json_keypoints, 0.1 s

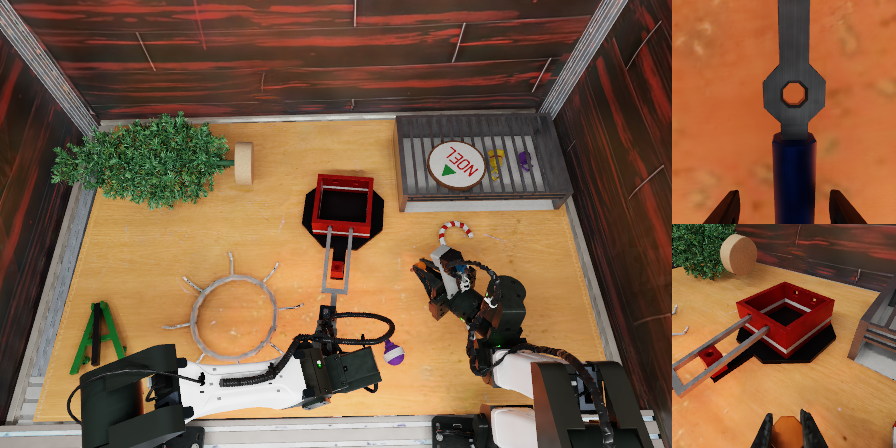R 300 -204 110, 75 61 -26, 63 -78 -1, 16. L 143 -13 20, 35 -4 -94, -12 -99 0, 48. Camera -20 -46 924, 46 0 -89, -2 -100 -2
{"right": {"points": [209.7, -276.6, 141.2, 288.1, -189.4, 109.8, 311.0, -217.7, 109.5]}, "left": {"points": [100.7, -8.7, 131.8, 138.9, -47.4, 19.4, 147.1, 20.6, 19.7]}}

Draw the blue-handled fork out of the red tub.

{"right": {"points": [209.7, -276.6, 141.1, 293.3, -195.8, 109.5, 305.8, -211.4, 109.4]}, "left": {"points": [101.1, -10.9, 141.0, 142.1, -52.6, 30.7, 150.4, 15.7, 29.5]}}
